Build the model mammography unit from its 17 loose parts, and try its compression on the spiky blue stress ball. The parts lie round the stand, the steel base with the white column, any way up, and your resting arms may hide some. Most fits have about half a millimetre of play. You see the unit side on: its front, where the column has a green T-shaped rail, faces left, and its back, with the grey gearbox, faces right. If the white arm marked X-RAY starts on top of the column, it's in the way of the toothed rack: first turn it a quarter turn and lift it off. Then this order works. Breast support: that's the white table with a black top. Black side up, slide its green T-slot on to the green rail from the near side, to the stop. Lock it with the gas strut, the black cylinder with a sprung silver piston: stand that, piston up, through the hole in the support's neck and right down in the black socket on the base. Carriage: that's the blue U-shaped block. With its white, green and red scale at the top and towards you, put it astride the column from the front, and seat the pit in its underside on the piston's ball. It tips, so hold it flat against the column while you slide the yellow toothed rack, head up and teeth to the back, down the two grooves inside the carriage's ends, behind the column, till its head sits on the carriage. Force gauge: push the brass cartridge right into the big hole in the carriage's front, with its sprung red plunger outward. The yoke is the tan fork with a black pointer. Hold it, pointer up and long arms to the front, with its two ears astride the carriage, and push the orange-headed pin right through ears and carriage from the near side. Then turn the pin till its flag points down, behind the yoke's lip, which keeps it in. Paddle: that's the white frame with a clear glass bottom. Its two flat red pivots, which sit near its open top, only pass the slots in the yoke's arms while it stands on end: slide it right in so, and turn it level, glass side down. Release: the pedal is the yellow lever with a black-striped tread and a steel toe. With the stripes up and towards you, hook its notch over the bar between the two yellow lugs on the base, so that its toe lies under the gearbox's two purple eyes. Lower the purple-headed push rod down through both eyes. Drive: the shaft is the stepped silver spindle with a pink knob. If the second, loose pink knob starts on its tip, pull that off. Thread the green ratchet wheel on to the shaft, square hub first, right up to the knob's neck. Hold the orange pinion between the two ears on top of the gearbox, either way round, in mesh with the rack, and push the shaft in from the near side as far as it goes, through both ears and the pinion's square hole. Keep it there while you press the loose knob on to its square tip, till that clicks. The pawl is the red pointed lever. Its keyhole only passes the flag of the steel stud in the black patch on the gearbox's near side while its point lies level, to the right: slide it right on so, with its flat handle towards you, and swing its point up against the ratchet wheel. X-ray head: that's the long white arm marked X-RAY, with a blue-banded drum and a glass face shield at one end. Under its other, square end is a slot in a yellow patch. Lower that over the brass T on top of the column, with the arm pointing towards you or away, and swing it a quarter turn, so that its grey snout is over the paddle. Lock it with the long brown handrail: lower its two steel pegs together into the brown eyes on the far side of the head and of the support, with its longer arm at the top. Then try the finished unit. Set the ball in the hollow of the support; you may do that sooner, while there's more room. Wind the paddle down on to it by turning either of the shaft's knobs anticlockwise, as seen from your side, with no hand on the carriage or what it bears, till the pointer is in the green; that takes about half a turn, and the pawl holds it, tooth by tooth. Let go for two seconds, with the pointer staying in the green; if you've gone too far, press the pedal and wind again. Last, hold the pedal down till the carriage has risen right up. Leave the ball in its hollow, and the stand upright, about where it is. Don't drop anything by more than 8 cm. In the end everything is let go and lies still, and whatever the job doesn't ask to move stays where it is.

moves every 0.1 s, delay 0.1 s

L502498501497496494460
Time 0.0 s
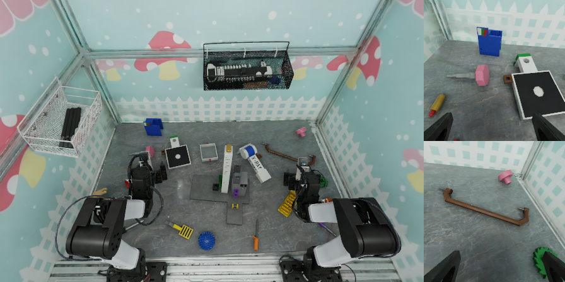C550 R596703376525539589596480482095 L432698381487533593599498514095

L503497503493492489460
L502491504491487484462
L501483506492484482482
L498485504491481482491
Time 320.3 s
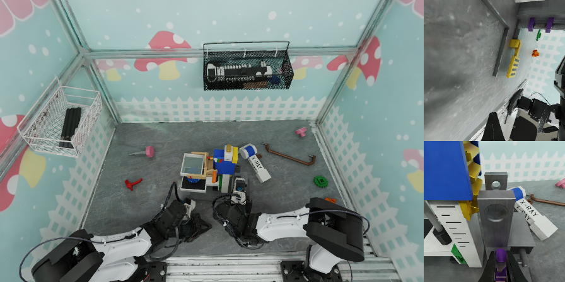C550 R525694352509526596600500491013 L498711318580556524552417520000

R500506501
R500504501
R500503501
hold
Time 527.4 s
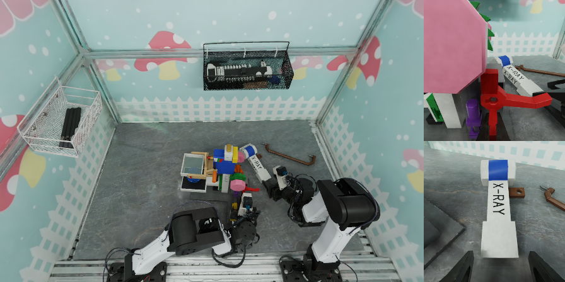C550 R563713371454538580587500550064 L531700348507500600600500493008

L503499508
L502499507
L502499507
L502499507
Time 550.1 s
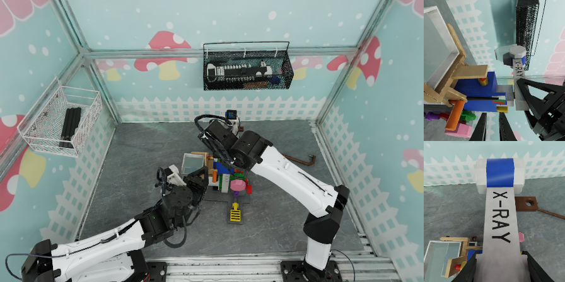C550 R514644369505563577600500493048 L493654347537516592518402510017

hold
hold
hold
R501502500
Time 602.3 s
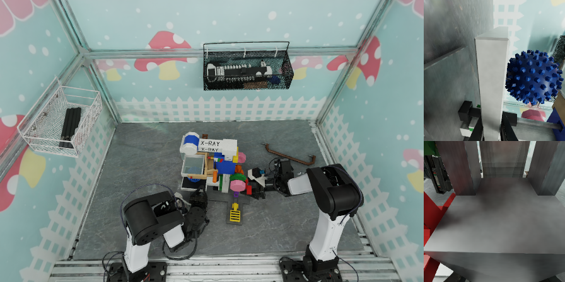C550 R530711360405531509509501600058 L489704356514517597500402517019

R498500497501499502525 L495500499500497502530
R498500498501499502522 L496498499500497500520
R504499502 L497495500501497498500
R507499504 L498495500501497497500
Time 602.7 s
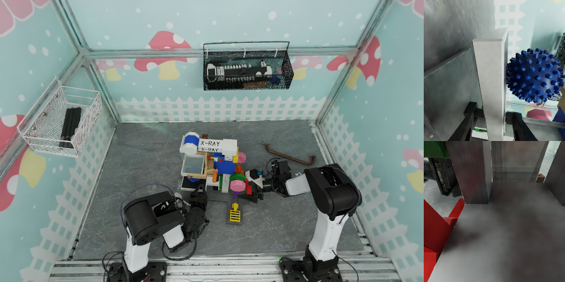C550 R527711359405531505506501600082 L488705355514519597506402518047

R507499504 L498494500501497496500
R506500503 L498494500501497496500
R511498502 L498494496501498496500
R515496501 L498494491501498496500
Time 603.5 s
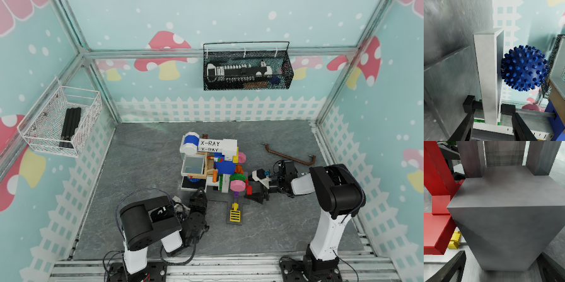C550 R535711359405530508510504599082 L488703350513517598503401517047

R513485498503497500500 L495499491
R511487498503497500500 L496500492
R510487498502498500500 L496501494
R509487497502498500500 L497500494
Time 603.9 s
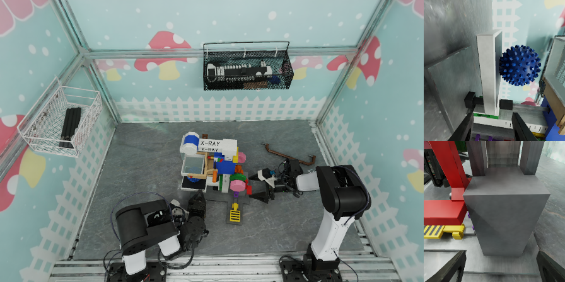C550 R539710359405530508509503600082 L487702347512517598503401517047

R509487497 L497500495
R509486499503498500500 L498500494
R507486499503499500500 L498501496
R504487499503499501500 L498502497
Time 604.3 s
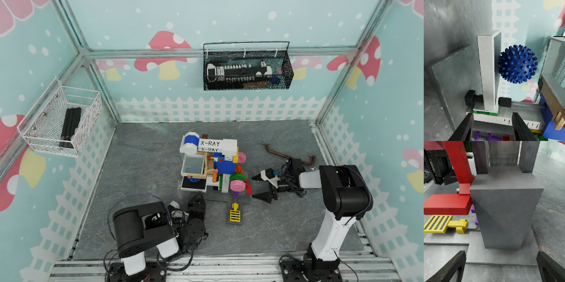C550 R542709358405530507508503600082 L487702345512517598502401516047

R501488499 L498502499
R500489500
R500489500
R500490500
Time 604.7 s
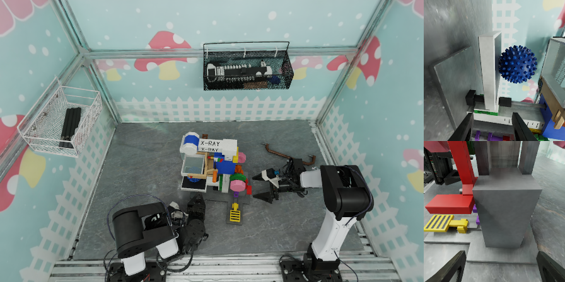C550 R543709358405530507508502600082 L486702345512517598502401517047

R501491501
R501494501
R501497501
hold
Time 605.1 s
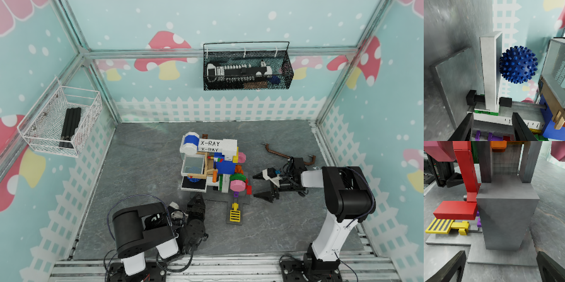C550 R543706358404529507507501600082 L486702345512517598502401517047

hold
hold
hold
R510500511494505498460 L496476497500507503500
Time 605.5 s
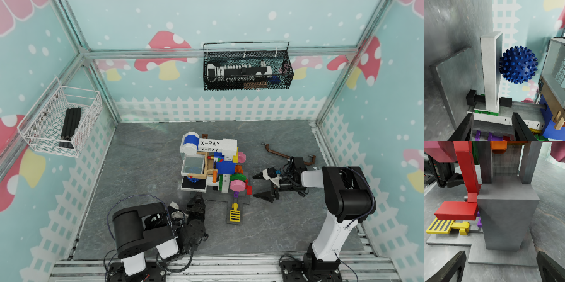C550 R543706358404529507507501600082 L486702345512517598502401517047

R520500520488510496460 L492453495501513506500
R529501526482514494472 L487439492502520509500
R532506525477516493492 L486449490501525516500
R532511520473517493500 L486474490497528527500
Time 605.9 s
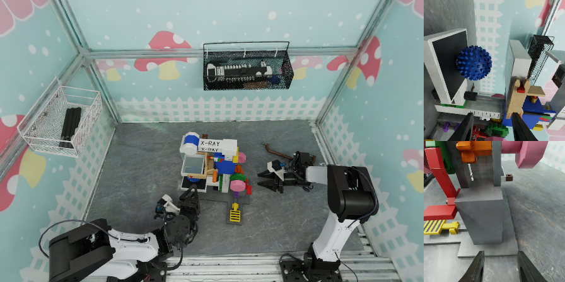C550 R549702366406531514517505598037 L481680344521508597494401509047

R532515517470518493500 L490489491493531532500
R533517516469518494500 L495485498490533531500
R533517517469519495500 L498478501487536527500
R533516517469519496500 L498472506487538521500
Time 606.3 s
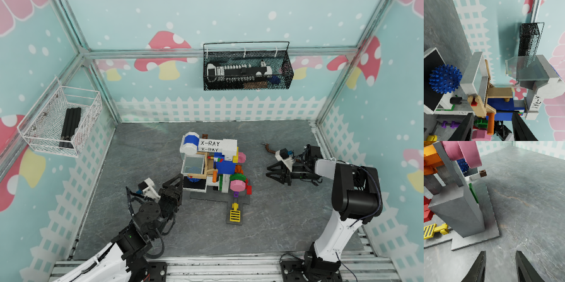C550 R560701374411538524534523591036 L470665346535512593513401508047

R533516515469520496500 L499467508489541514500
R532516515470520497500 L502475509493544510500
R532516515470520497500 L505479507499546507500
R531517515471521498500 L509489503504547505500
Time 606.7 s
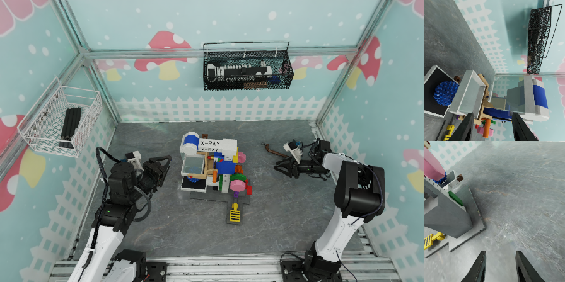C550 R570700381417546531551541576036 L461656356551531580531406516047

R530516516471522498500 L510493501508546504500
R529517515471522498500 L512499504511544503500
R529516516472523499500 L510504509512541502500
R529517515472523499500 L509510518512539501500
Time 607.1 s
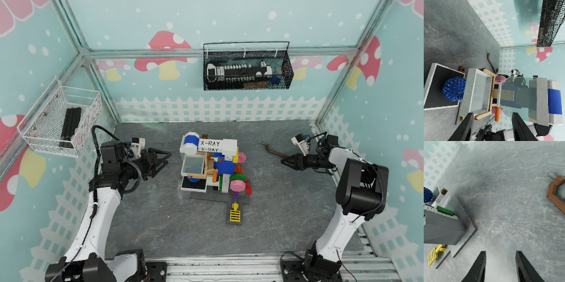C550 R579699387423554535564555554035 L460660363575536555539408507047

R528518514473524499500 L507514525512537500500
R527518515473524499500 L506514531514535499500
R526519514473525499500 L505515531516533498500
R524519514474525498500 L506511523516528497500
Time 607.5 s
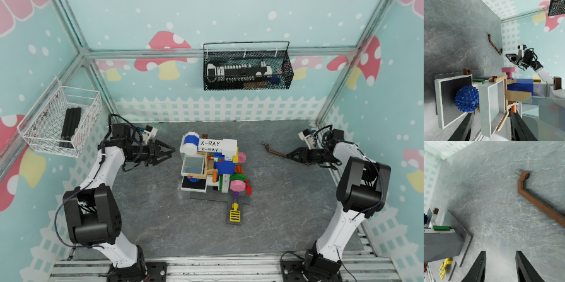C550 R587699392431561539572564527035 L461669376588538528543410489047

R524520512474525498500 L506507515514524496500
R522521511474525498500 L506497502510515494500
R521522510474525498500 L506491496506509493500
R520523508474525497500 L505488492503504493500
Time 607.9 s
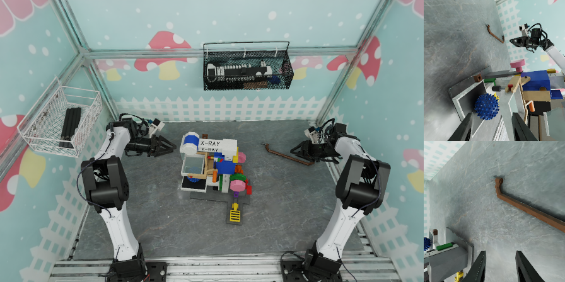C550 R593699397440569540575566497035 L461674383591539513541414469047

R518523506474525497500 L504488497502502493500
R517523504474525496500 L504488500502501493500
R516523502474526496500 L503489501502501493500
R513524501474525495500 L503490502501500494500
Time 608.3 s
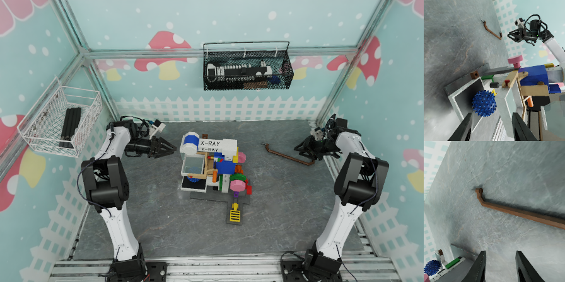C550 R599700399450578538571562467035 L461673381592537511539414467047

R510524500474525495500 L502494503500500495500
R510524499475525495500 L501499502499500497500
R510524497476526495500
R511524497477526495500
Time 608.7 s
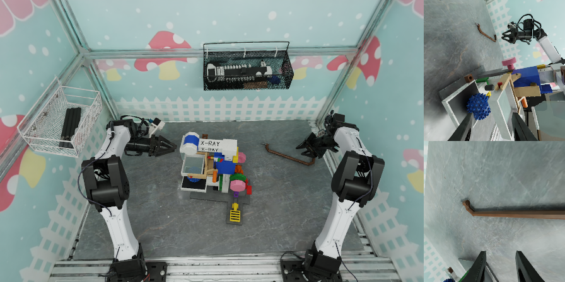C550 R601701401459586531562551440035 L462671382594532511534412466047

R510523497478527495500
R510522499479527495500
R509521498479528495500
R509520499480528494500
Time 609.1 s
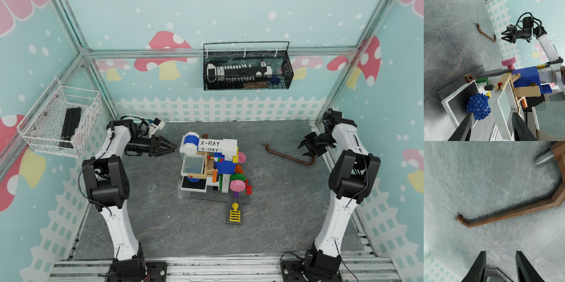C550 R604702401467591525545538420035 L462671382594532511534412466047

R508521498481528494500
R507521497481529494500
R507521497482529493500
R508520497483529493500
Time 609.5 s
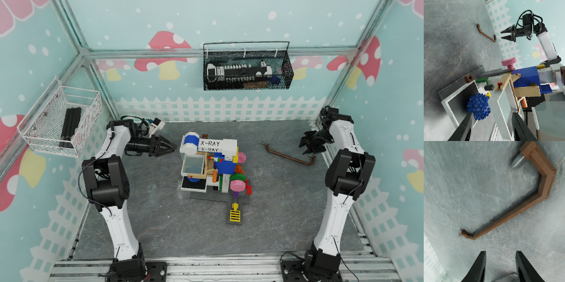C550 R605703402475595520523526406035 L462671382594532511534412466047

R507520496483529492500
R507520496484529491500
R507520495484530491500
R506520494485530490500
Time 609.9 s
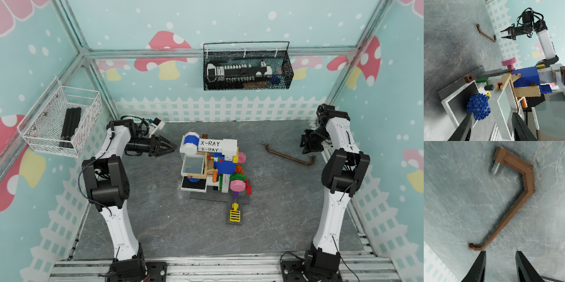C550 R606703403482597515498515401035 L462671382594532511534412466047

R507520494485530490500
R507520494486529489500
R507520494486529488500
R506519492488522490500
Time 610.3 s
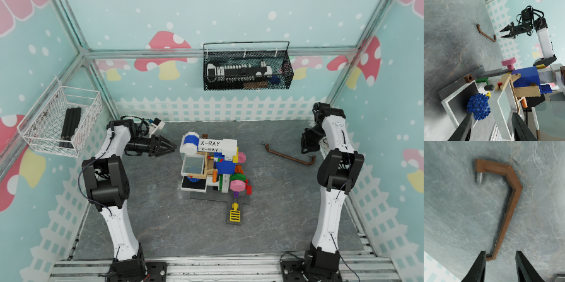C550 R607703404490599511472508404035 L462671382594532511534412466047

R506518492490514491500
R506518491491508493500
R506517493493504493500
R506517495494502494500
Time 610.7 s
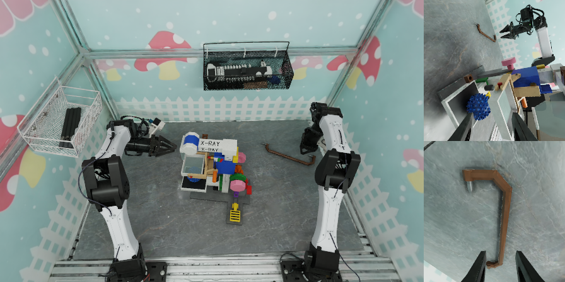C550 R607704403494600507460504409035 L462671382594532511534412466047

R505518495494502494500
R504517496494501495500
R502514496495500496500
R501508497497500498500
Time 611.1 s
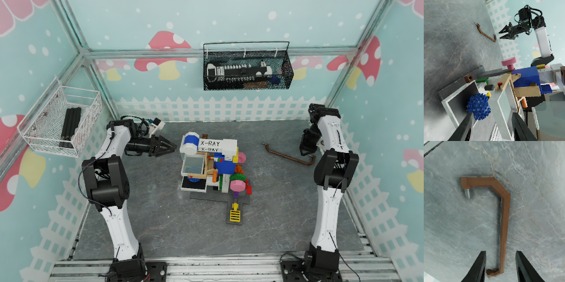C550 R608707402498600503458502409035 L462671382594532511534412466047

R502500499
R501497499
R501497499
R500497500
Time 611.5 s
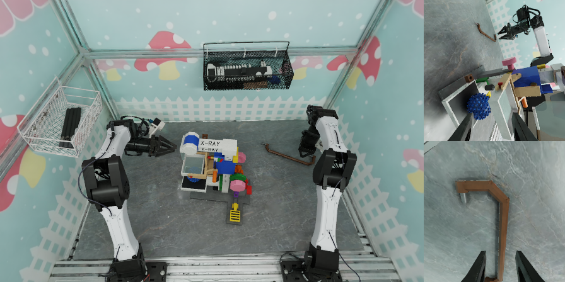C550 R608709402500600501458501409035 L462671382594532511534412466047

R500497499
R500497500
R500497500
R500497500
R500497501
R500497501
R498508500
R497516500502501501500
R497521501503501502500
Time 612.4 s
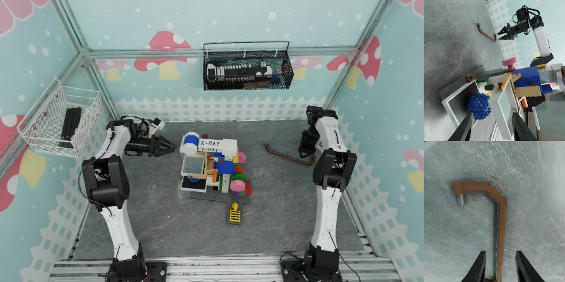C550 R608711400500600499458499409035 L462671382594532511534412466047

R499511507506501501500
R500502514509501501500
R500498514509501500500
R499498512507501500500
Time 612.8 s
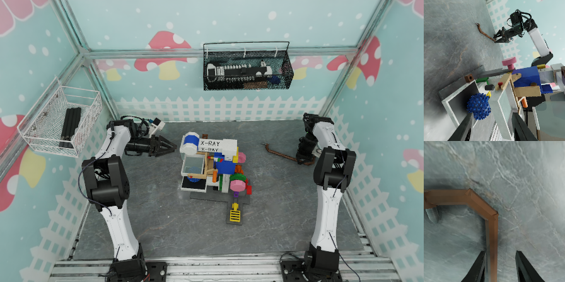C550 R607719398498600497458496409035 L462671382594532511534412466047

R499500509506501500500
R499500508505501500500
R500501506504500500500
R500500508505500500500
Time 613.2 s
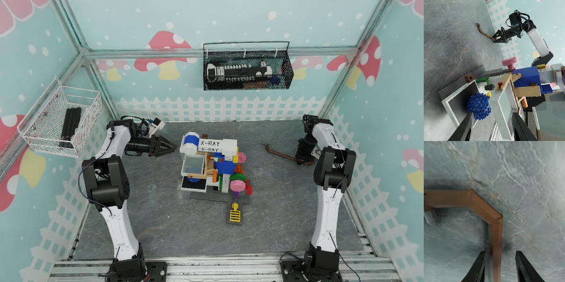C550 R607721399499600498457498410035 L462671382594532511534412466047

R500501507505500500500
R499500506504500501500
R500496506504500501500
R500494507504500500500
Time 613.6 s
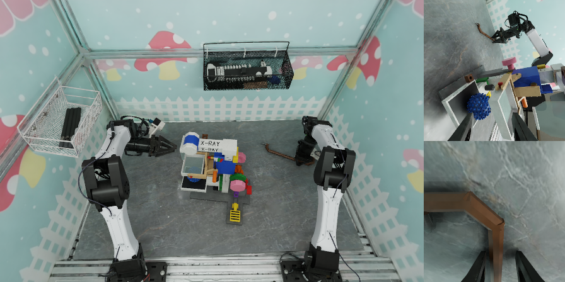C550 R607723399499600499457498410035 L462671382594532511534412466047

R499494507504500500500
R499494507504500500500
R500494507504500501500
R500494506504500501500
R499494504
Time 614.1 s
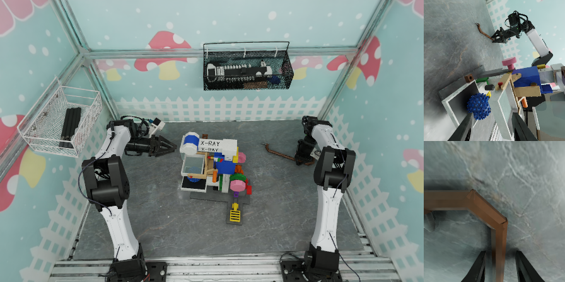C550 R607723400498600500457499410035 L462671382594532511534412466047

R499495503
R500497500
hold
R500502498
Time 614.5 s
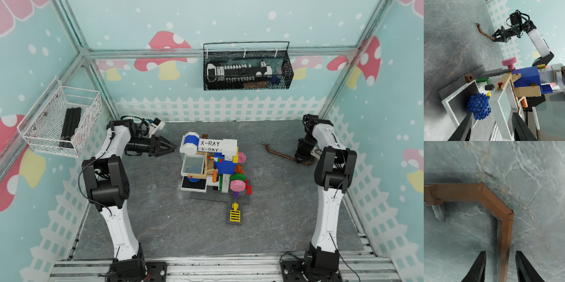C550 R607721401498600503457502410035 L462671382594532511534412466047

R499502498
hold
hold
hold
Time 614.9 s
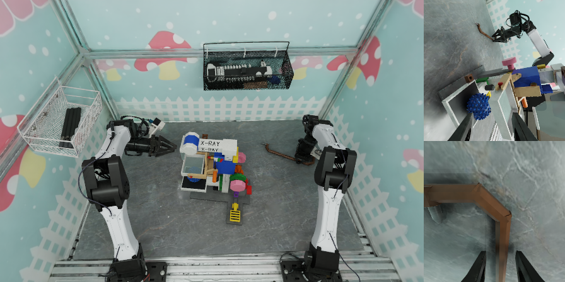C550 R607721401498600503457502410035 L462671382594532511534412466047

hold
R500500500499500500465
R500500500499500500465
R500500500499500500487
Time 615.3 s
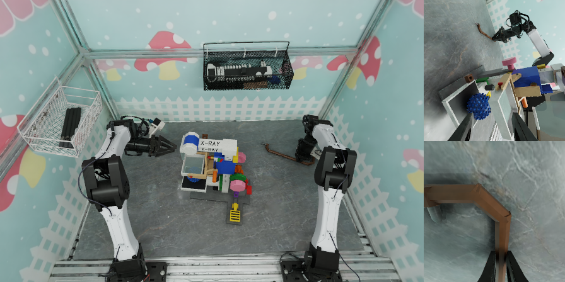C550 R607721401498600503457502410013 L462671382594532511534412466047

R501500500500500499489
R501500501500500499489
R501500501500500499489
R501492500
R501485500
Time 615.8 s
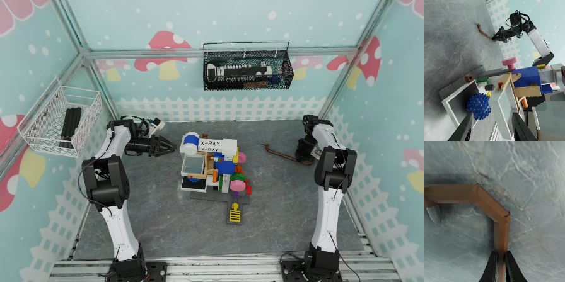C550 R607721401498600502457501410012 L462671382594532511534412466047

R501479499
R502477498
R501484496
R501490496
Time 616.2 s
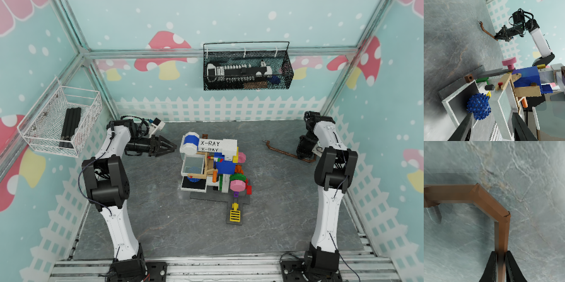C550 R607716402498600503457502410012 L462671382594533511534412466047

R500496496
R501496498
R501496499
R502496500
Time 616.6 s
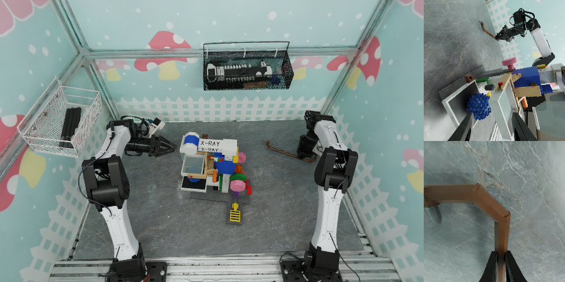C550 R607715401498600502457501410012 L462671382594533511534412466047

R501496500
R501496500
R501496501
R501496501
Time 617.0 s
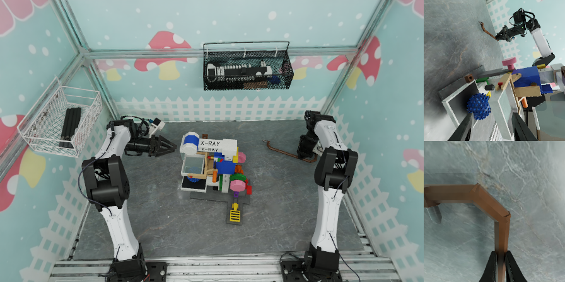C550 R607715400498600502457501409012 L462671382594533511534412466047

R500497501
R500497501
R500497501
hold
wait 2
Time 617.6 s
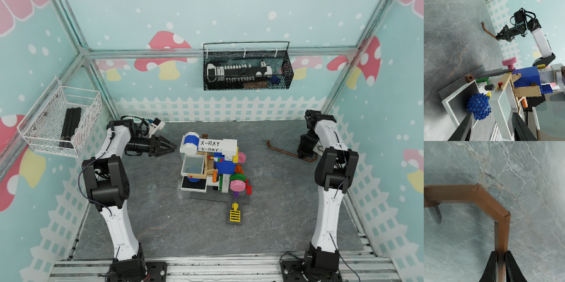C550 R607714401499600502457502410012 L462671382594533511534412466047

hold
R499507501
R499512501501500501490
R499513501
R499515501
R499514502
R499515502
